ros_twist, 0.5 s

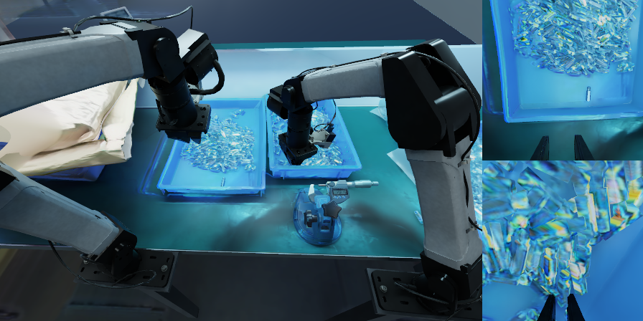R 316 -71 17, -9 -7 -99, -89 -44 11, 12. L 251 188 172, 25 1 -97, 0 -100 -1, 24. Camera -121 28 542, 64 9 -76, 9 -99 -4

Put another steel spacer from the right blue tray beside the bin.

right_twist: {linear: {x: 0.014, y: -0.110, z: 0.189}, angular: {x: 0.19, y: -0.24, z: 0.28}}
right_gripper: {position: 0.000}
left_twist: {linear: {x: 0.000, y: 0.000, z: 0.000}, angular: {x: 0.00, y: 0.00, z: 0.00}}
left_gripper: {position: 0.024}
